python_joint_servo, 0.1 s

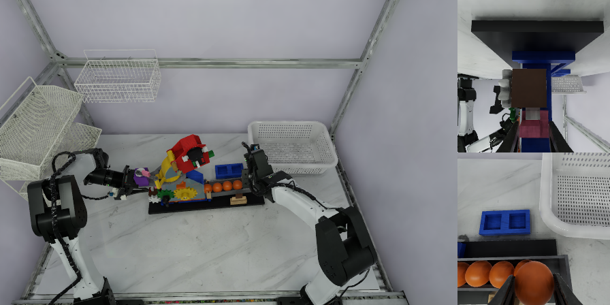R joints 26 94 65 -20 14 16, 415 -149 134, 68 6 -73, 8 -100 -1, 39. L joints 13 119 90 -71 57 -78, 383 245 111, 8 -85 -53, 100 9 0, 29. Camera -120 -41 891, 65 -2 -76, -2 -100 1
right.servo_j([0.448, 1.647, 1.141, -0.351, 0.241, 0.282])
right.gripper.move(0.039)
left.servo_j([0.218, 2.083, 1.565, -1.233, 0.997, -1.363])
left.gripper.move(0.029)

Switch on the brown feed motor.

right.gripper.move(0.036)
left.servo_j([0.213, 2.083, 1.558, -1.218, 0.998, -1.373])
left.gripper.move(0.028)
